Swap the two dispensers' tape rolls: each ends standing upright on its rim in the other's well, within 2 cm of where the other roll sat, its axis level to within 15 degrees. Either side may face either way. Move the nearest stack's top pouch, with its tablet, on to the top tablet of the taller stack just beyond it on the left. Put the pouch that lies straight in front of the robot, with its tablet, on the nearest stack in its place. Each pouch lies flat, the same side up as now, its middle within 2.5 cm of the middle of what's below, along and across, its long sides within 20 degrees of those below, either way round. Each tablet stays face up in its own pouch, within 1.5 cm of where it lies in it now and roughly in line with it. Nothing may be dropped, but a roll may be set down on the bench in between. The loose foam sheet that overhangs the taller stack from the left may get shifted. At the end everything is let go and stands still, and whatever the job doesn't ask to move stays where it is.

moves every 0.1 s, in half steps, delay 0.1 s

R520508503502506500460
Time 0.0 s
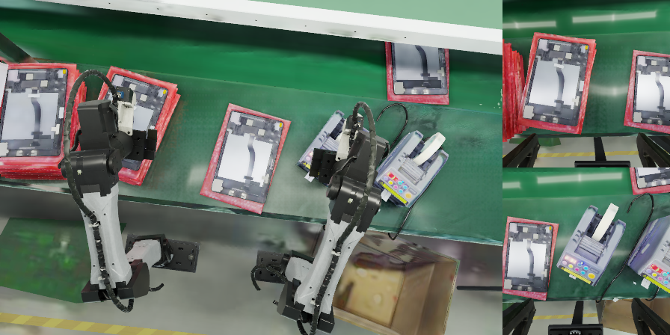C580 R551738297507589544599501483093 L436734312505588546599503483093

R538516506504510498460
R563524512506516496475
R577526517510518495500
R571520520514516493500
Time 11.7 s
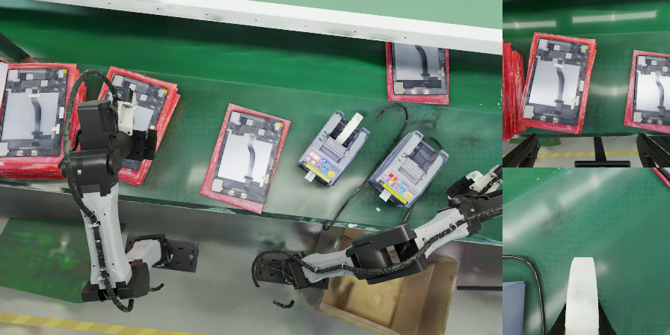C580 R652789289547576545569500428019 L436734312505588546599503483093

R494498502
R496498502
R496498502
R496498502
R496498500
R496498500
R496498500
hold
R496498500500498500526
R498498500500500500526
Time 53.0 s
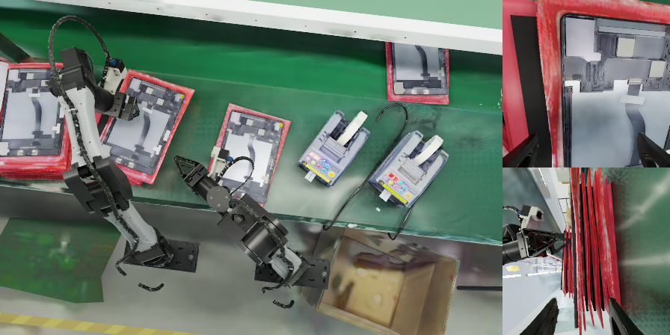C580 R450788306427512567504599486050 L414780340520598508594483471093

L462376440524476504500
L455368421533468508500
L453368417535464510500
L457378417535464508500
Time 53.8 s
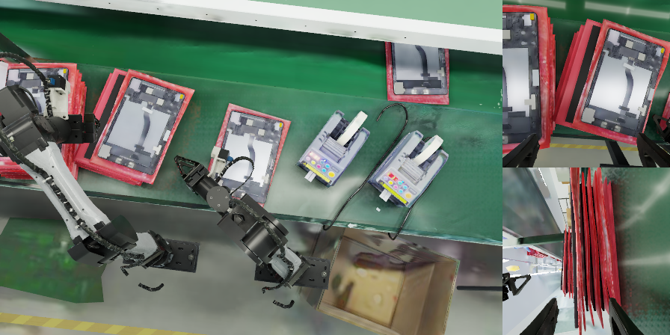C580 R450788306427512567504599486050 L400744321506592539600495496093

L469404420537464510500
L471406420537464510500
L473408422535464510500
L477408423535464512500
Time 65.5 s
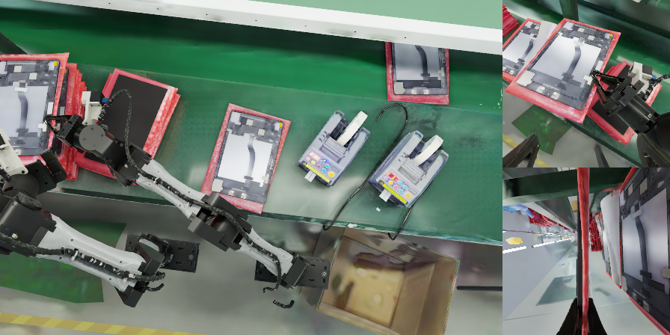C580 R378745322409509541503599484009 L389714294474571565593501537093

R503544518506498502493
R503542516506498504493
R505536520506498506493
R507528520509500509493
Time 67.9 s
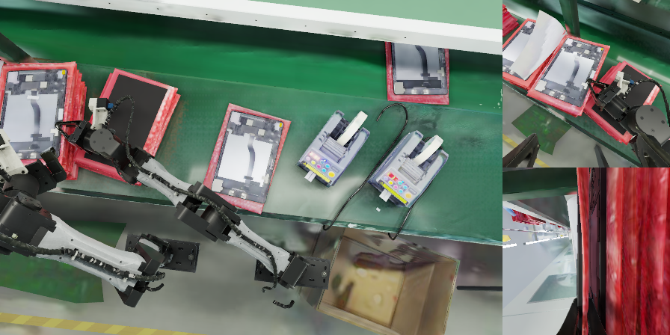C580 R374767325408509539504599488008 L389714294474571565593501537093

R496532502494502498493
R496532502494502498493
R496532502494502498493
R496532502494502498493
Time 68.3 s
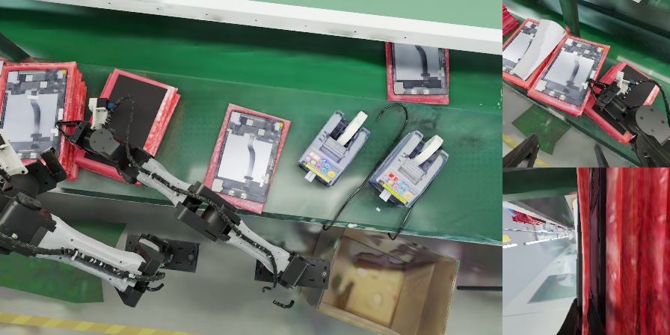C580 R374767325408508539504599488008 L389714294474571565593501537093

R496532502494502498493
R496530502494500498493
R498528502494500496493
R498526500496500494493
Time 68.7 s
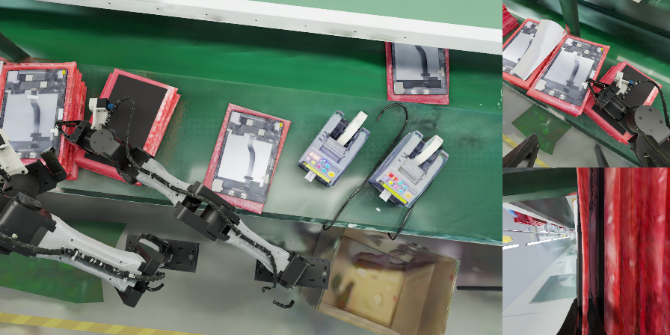C580 R374768325408507539503599488008 L389714294474571565593501537093

R498528500496500494493
R500526500496500494493
R500522500491500485514
R498518500486500475511
R500514500482500463517
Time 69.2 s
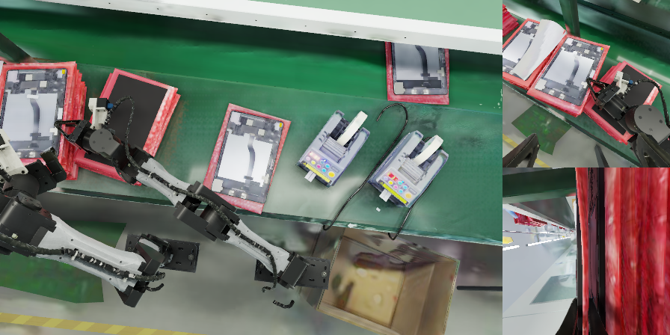C580 R373767326408508540503599487014 L389714294474571565593501537093

R502520496479500453507
R506516494479498451508
R510516493481498449500
R525524488485498461500
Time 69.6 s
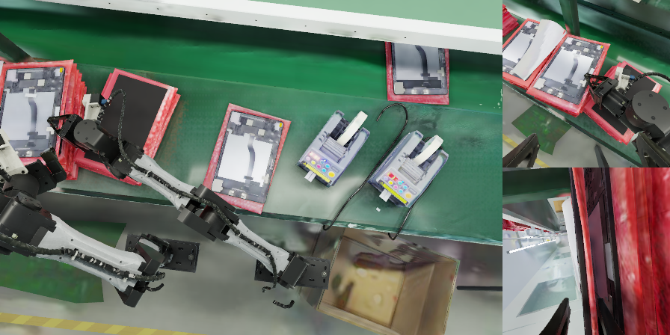C580 R372764326411525538518596478029 L389714294474571565593501537093

R541538481488500469500
R560546472491500477500
R570504470497500486500
R578504465497500488500
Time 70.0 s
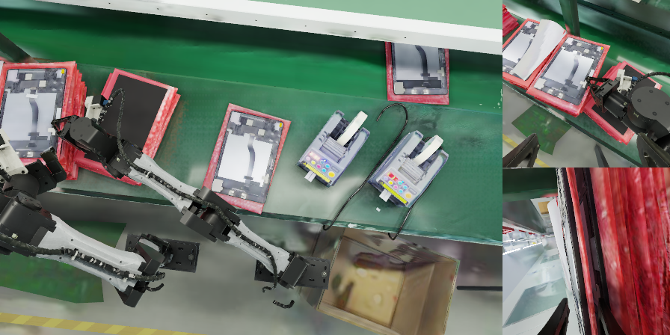C580 R376767324414536536528592474030 L389714294474571565593501537093

R576496469499500492500
R583470481505494492500
R586436491512488493500
R578418497516486497500
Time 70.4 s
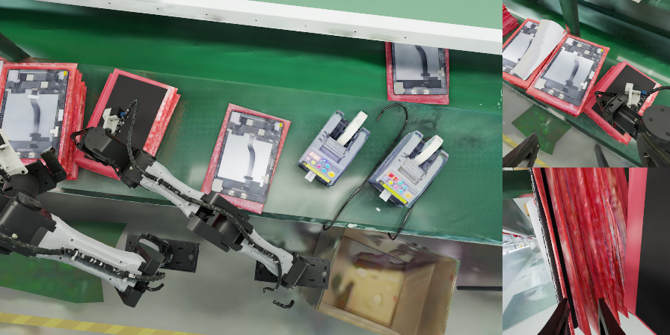C580 R386772317417545534536588470030 L389714294474571565593501537093

R591430508517480489500
R597460512519472479500
R584492505514474475500
R588514504514470471540
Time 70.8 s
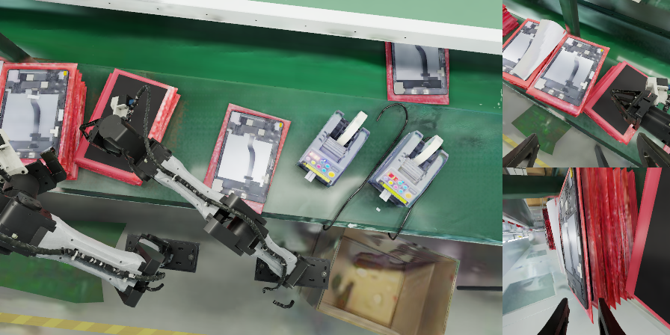C580 R397760321416544532539590481030 L389714294474571565593501537093

R592524500514464467540
R578516495512468473540
R582510497514466475519
R588502500518462475510
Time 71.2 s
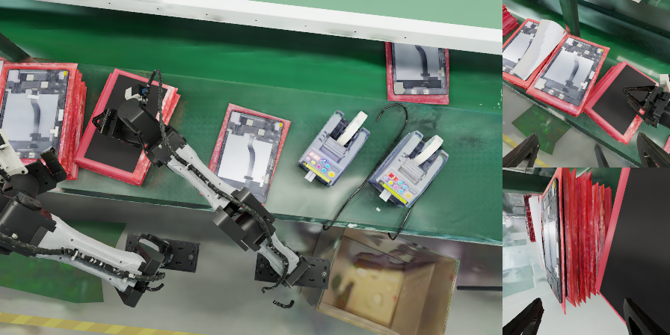C580 R408766324419554524553584491083 L389714294474571565593501537093

R576494495517466479500
R582490501519466481500
R584492501521462481500
R576490497517464483500
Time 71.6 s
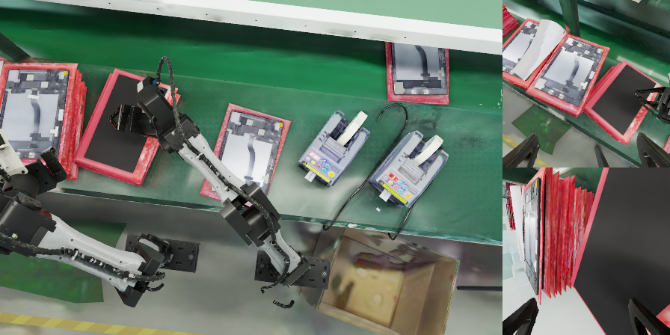C580 R419770327423561517562578504088 L389714294474571565593501537093

R582494501517464483500
R588506500517462481500
R580516495513464481500
R584526497513462479500
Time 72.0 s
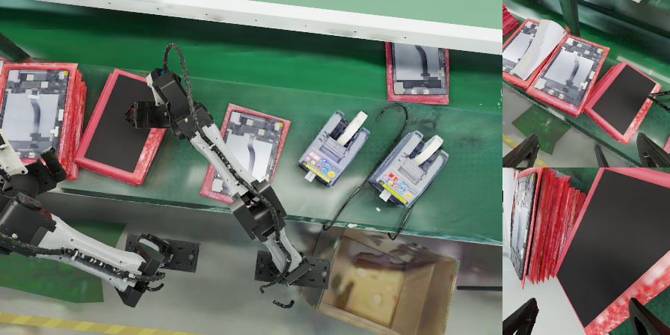C580 R430769331426566513567572521088 L389714294474571565593501537093

R586534497513460479500
R580540495509462481500
R586546495507462480500
R590546494507462480500
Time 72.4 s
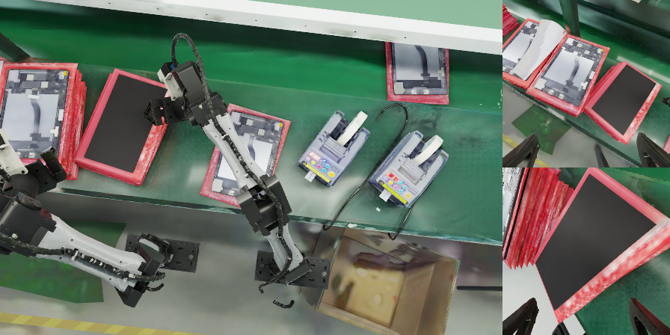C580 R440771334429570510568564536088 L389714294474571565593501537093

R582538491507462482500
R587538488505462482500
R589538488505460484500
R585538487505462484500
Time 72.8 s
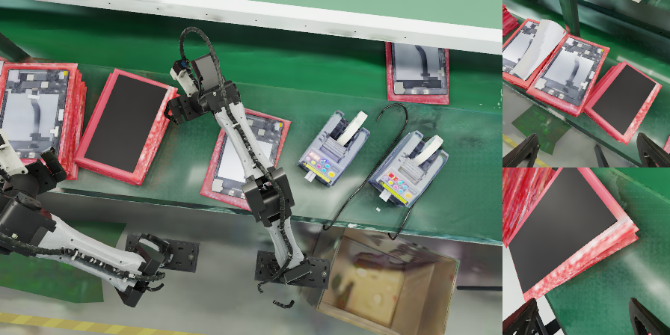C580 R453776338436577505567553552088 L389714294474571565593501537093

R589540488503462484500
R591540488505462482500
R587538488503464484500
R591542486503462482500
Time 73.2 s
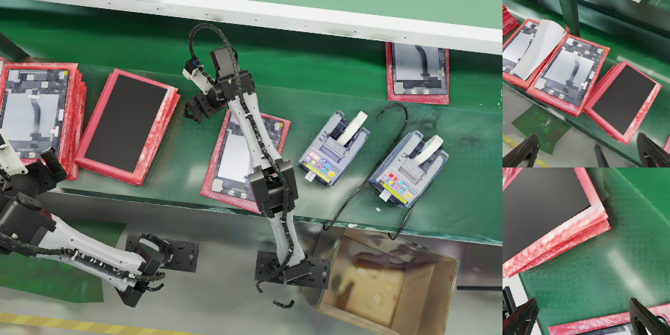C580 R463780341440580501562545564088 L389714294474571565593501537093

R593542486503460482500
R589540484501462482500
R591544480499462484500
R593544480499462484500
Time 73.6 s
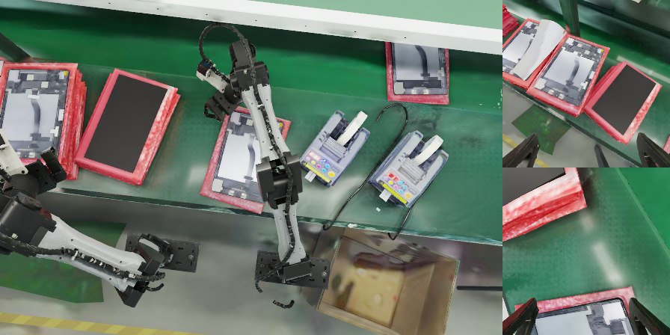C580 R476785344447585499554535577088 L389714294474571565593501537093

R589544478497462484500
R565532476493472488500
R552532471491476491500
R544532469490478493500
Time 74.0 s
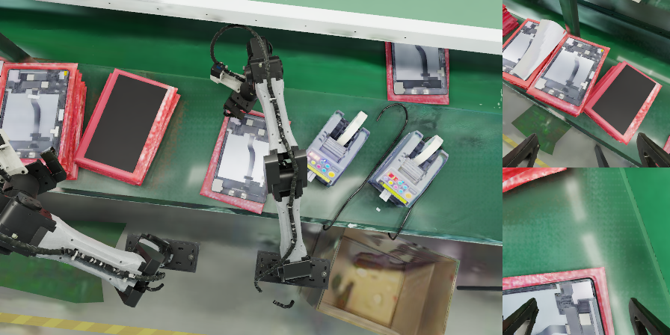C580 R488791347454589498545526586088 L389714294474571565593501537093

R544532471490480495500
R538536470488482495500
R540530471486488495500
R536524470486490497500
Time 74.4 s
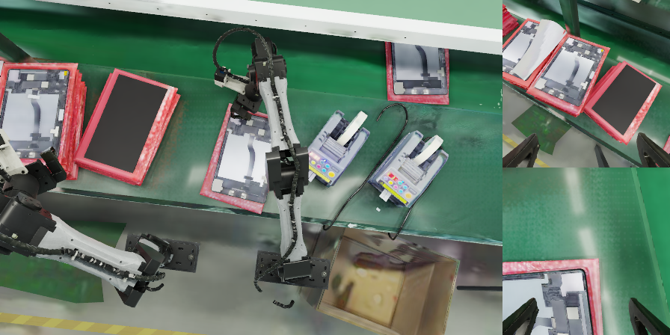C580 R492796348458591496537521591088 L389714294474571565593501537093

R530520470486490497500
R528520468486492497500
R526520468486492497500
R528520468484492499500
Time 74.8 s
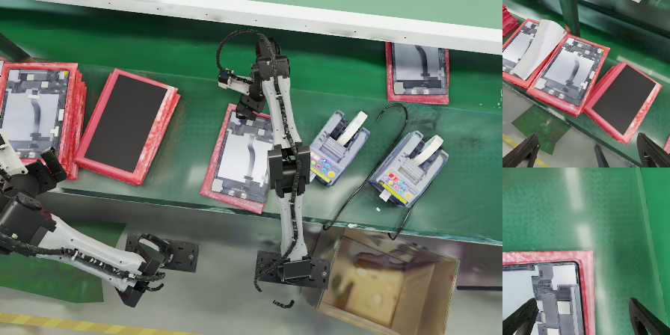C580 R495798348460591495533519592088 L389714294474571565593501537093

R524518468484494499500
R520516467482496499500
R516510467482498501500
R512506467484498501500
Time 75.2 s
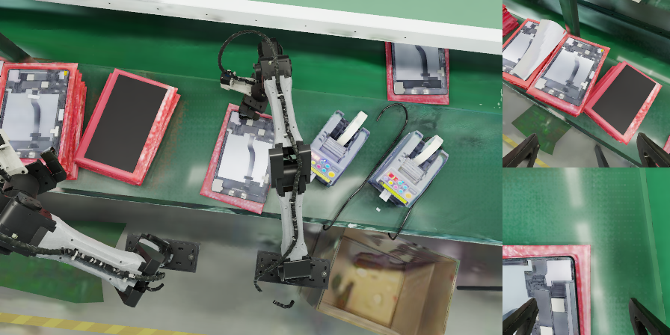C580 R497799349461592495531519593088 L389714294474571565593501537093

R512504465484500501500
R512506465482500501500
R512506465482500501500
R512506465482500501500
R512506465482500501500
R512504465482500501500
R512504467484500501500
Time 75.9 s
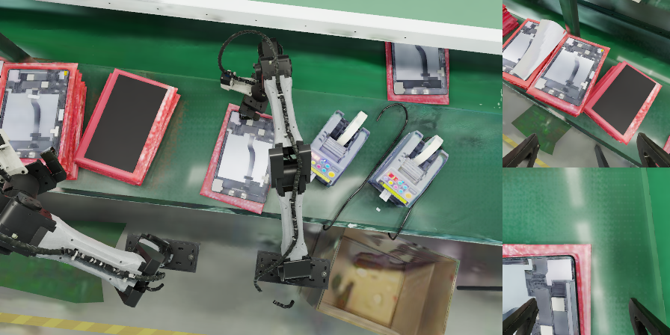C580 R497799348461592494531519593088 L389714294474571565593501537093

R508506473486500501500
R503504478488500503500
R501504478488500503500
R501504480490500503500
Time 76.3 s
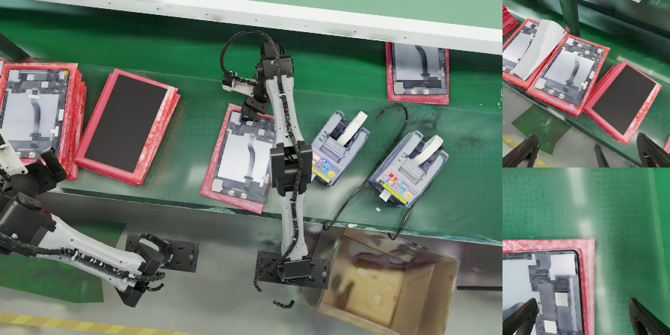C580 R498799347461592492531521593088 L389714294474571565593501537093

R501504480490500503500
R501504480490500503500
R501504480490500503500
R501506480490500503500
R501504480490500503500
R501504482492500503500
R501500484492500503500
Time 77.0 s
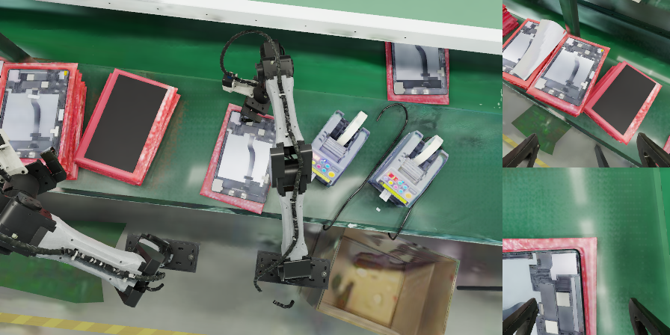C580 R499800346461592491531522592088 L389714294474571565593501537093

R501500486492500503500
R499496488494500502500
R499496490
R499496490
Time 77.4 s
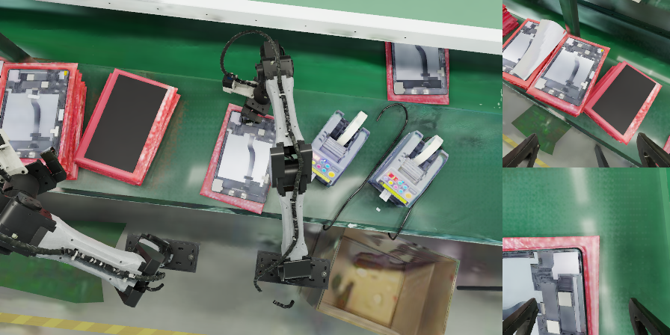C580 R499800346462592490531523592088 L389713294474571565593501537093

R499496490
R499502492
R499510492
R499510492
R499516490
R499520492
R499518492
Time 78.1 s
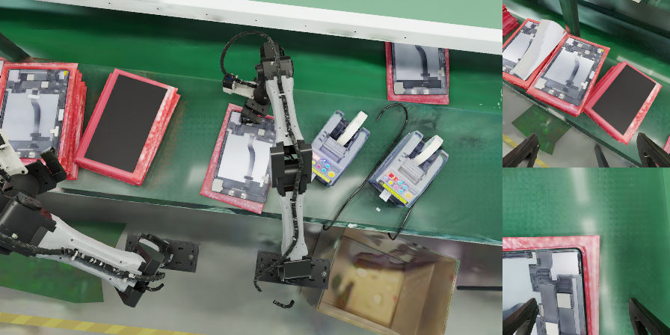C580 R499801345462592489531524592088 L389713294474571565593501537093

R500514496
R500516494
R500514494
R500514494
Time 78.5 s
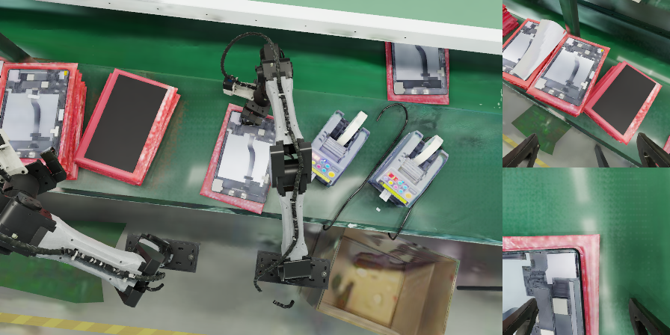C580 R499804345462592489531524592088 L389713294474571565593501537093

R500512496
R500512494
R500500500500500500500
hold
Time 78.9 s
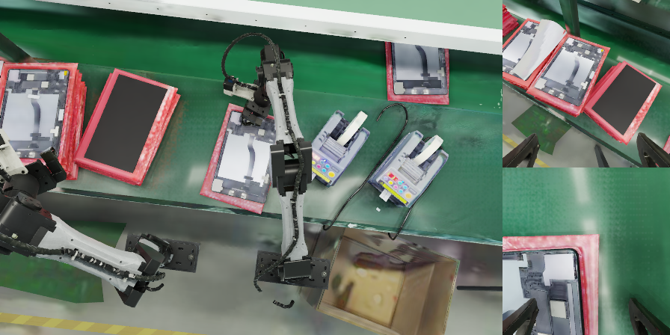C580 R499805345461591489531524592088 L389713294474571565593501537093

R500498500
hold
R500498494498500500500
R497498488494500502500
R495496480490500503500
R492496472486500505500
R489494461482500505500
R489494449480500505500
R490494440482500505500
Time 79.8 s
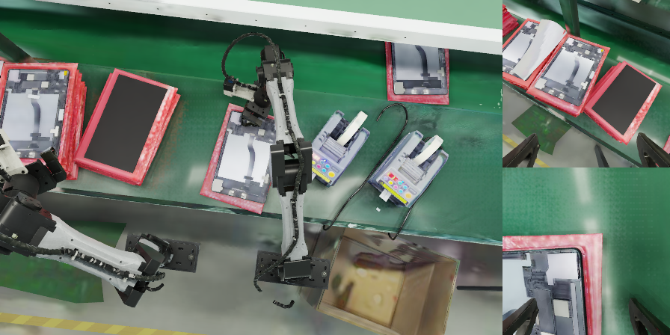C580 R499805344460591488531526591088 L389713294474571565593501537093

R496496432482502505500
R496496430484502503500
R496496436488502501500
R496498438490504501500
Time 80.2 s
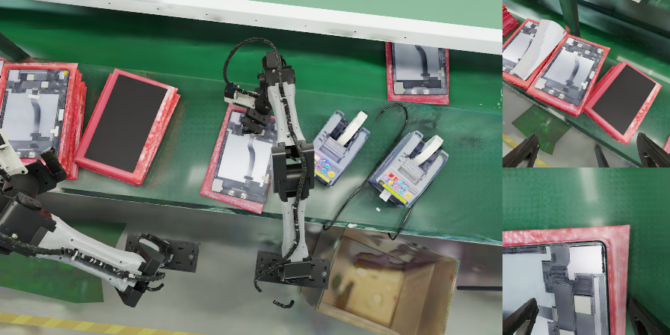C580 R499805338459590485530529591088 L389713294474571565593501537093

R496496436490504501500
R497496426484506499500
R497494422482506499500
R495494418480506499500
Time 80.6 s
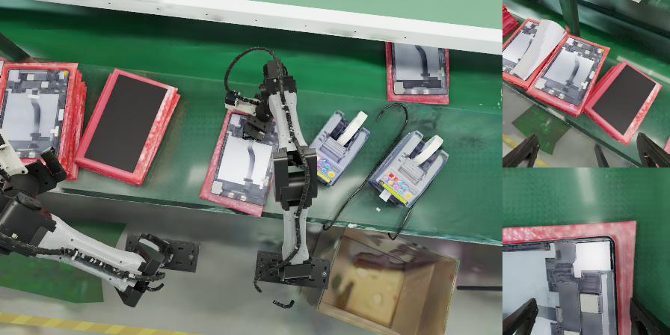C580 R499805334458590489531525592088 L389713294474571565593501537093

R495492414478508499500
R494492412478508499500
R493492414478506499500
R491492424478506499500
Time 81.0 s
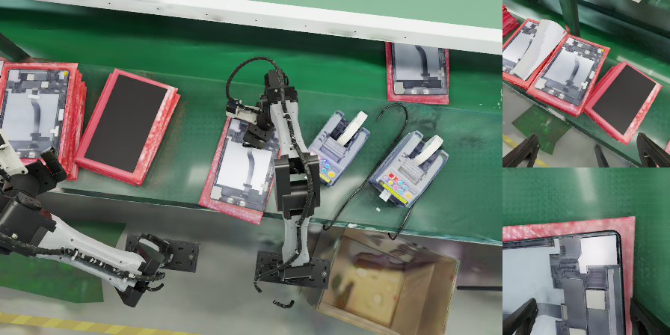C580 R500805329457590490533525591088 L389713294474571565593501537093

R489492429480504499500
R490492431480504499500
R489492427478504499500
R489492429478504499500
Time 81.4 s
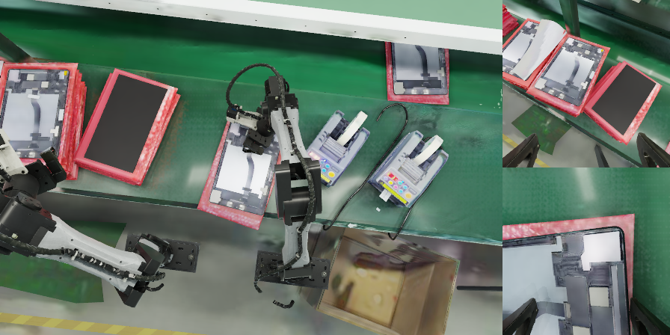C580 R500805325457590491534525591088 L389713294474571565593501537093

R490492431478504499500
R490490431478504499500
R490490431478504499500
R490490437478504499500
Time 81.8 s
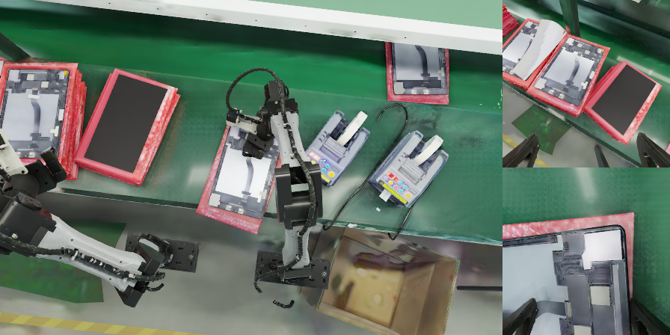C580 R500805322457590491535525590088 L389713294474571565593501537093

R490490442480502501500
R491490446480502501500
R491490446480502501500
R491490446480502501500
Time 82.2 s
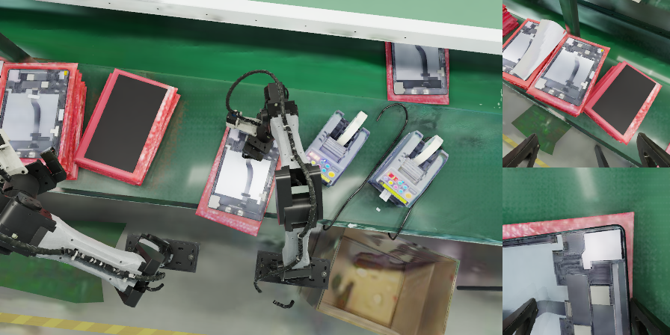C580 R499805321457590491535525590088 L389713294474571565593501537093

R491490446480502501500
R491490446478502501500
R491490446478502499500
R491490448478502499500
R491490448478502501500
R491490448478502501500
R491490446478502499500
R491490446478502499500
R491490446478502501500
R491490446478502501500
R491490446478502499500
R491490446478502499500
R491490446478502501500
R491490446478502501500
R491490446478502499500
R491490448478502499500
R491490446478502501500
R491490446478502501500
R491490446478502499500
R491490446478502499500
R490490440478502499500
R490490435478502501500
R490490431478502501500
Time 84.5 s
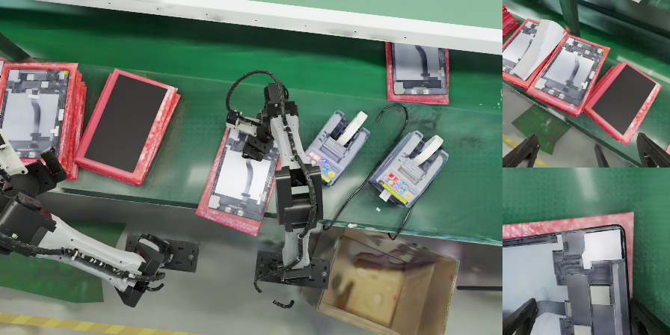C580 R499805320457590492536525590088 L389713294474571566593501537093

R489490427478502499500
R490490431478502499500
R490490435480502501500
R490490442480502501500
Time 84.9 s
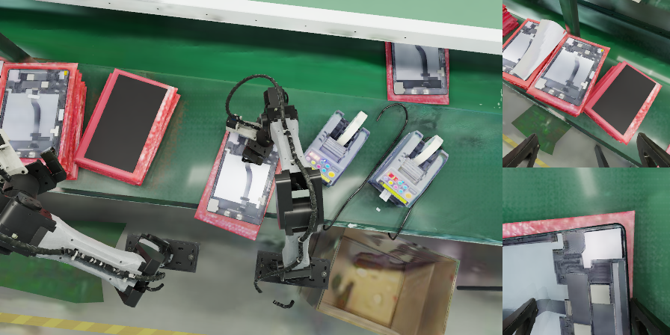C580 R499805317457590491536526590089 L389713294474571566593501537093

R491490446480500501500
R492490464480500501500
R492490476480500501500
R491490479480500501500
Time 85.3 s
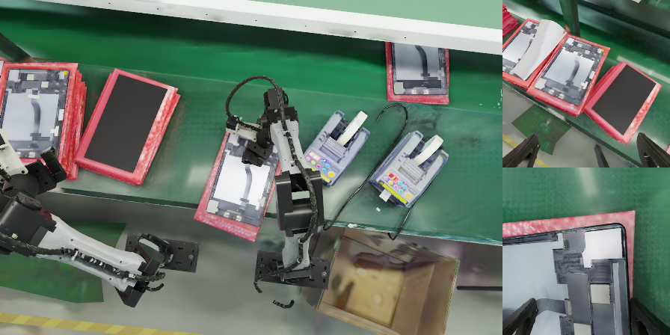C580 R499805317457590491536526590089 L389713294474571566593501537093

R491492489484500501500
R492492497488502501500
R492492503490502503500
R492494504492502503500
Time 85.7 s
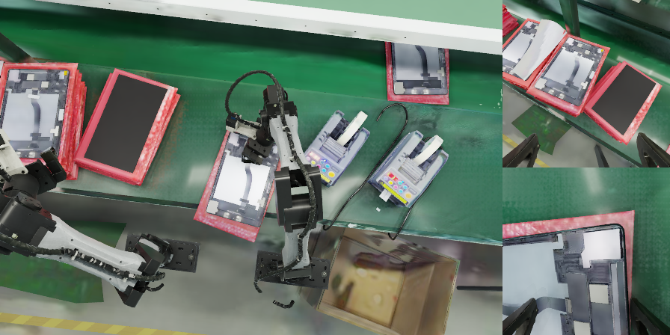C580 R499805317458590486536531588088 L389713294474571566593501537093

R494494504492500503500
R494492504494502502500
R494492500494502502500
R496488496494500502500
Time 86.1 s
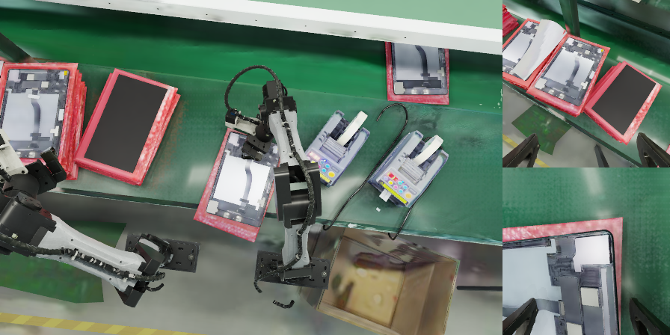C580 R499805319458590485536531588088 L389713294474571566593501537093

R496484494494502502500
R496486492
R495488490
R495488490
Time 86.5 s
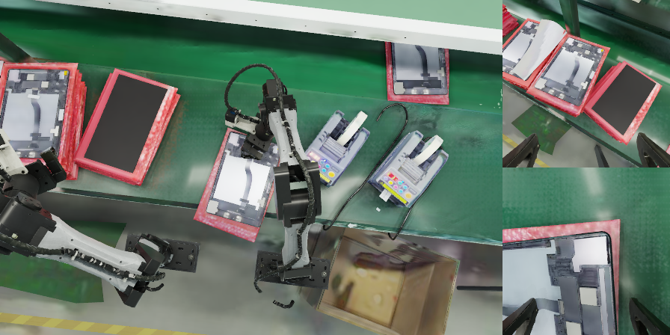C580 R499804320458590485536531588088 L389713294474571566593501537093

R495490490
R496490492
R496490492
R496490492
R496490492
R496490492
R496490492
R496490494
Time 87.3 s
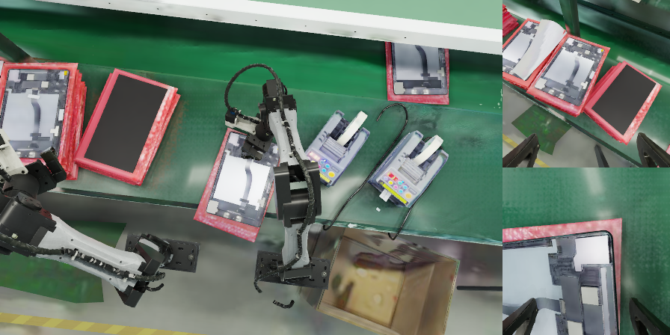C580 R499804319458589484536532587088 L389713294474571566593501537093

R496490496
R496492498
R496494500
R496494500
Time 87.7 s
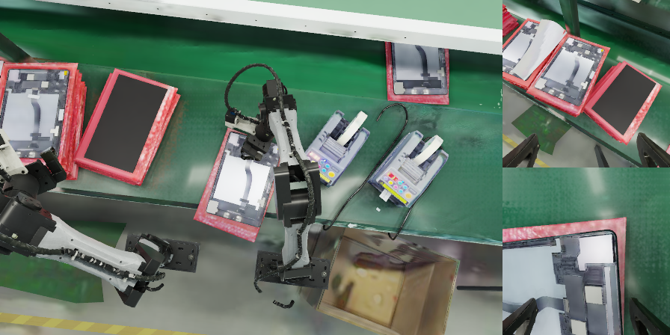C580 R499803319458589483536534587088 L389713294474571566593501537093

R498494500
R498494500
R498494500
R496494500
R496494500
R498494500
R498494500
R498494502
R498494502
R498494502
R498494502
R498494500
R497494492
R495494484
R492494476
R492494468
R488490469
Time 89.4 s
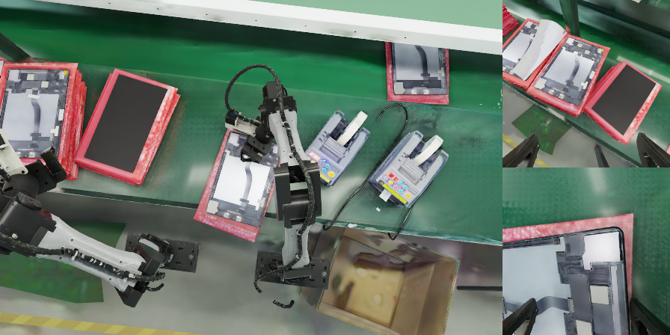C580 R499804317457589482537535586088 L389713294474571566593501537093

R488490463
R488490469
R488492471
R490494469
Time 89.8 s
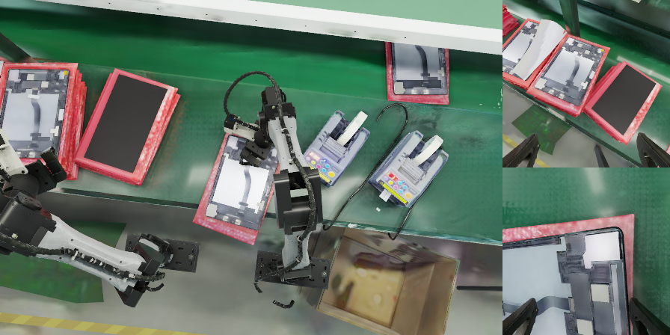C580 R498803314457589485537533587088 L389713294474571566593501537093

R490494465
R490494463
R490494463
R490496463
